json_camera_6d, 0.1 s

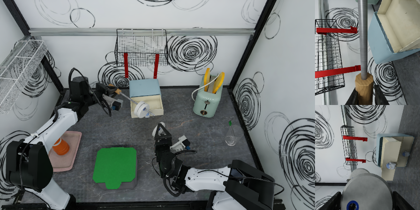R 10 114 786, -16 -78 61, -3 62 78, 74. L -204 -70 867, 61 -33 72, -24 79 56, 22. Camera 895, 1 -63 -77
{"right": {"position": [0.010, 0.114, 0.786], "rotation": [0.987, -0.103, 0.125, -0.035, 0.620, 0.784], "gripper": 0.074}, "left": {"position": [-0.204, -0.070, 0.867], "rotation": [0.753, 0.517, -0.407, -0.240, 0.791, 0.563], "gripper": 0.022}}

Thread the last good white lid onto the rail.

{"right": {"position": [0.014, 0.084, 0.786], "rotation": [0.988, -0.102, 0.117, -0.029, 0.623, 0.782], "gripper": 0.060}, "left": {"position": [-0.204, -0.070, 0.867], "rotation": [0.752, 0.518, -0.407, -0.240, 0.791, 0.562], "gripper": 0.000}}
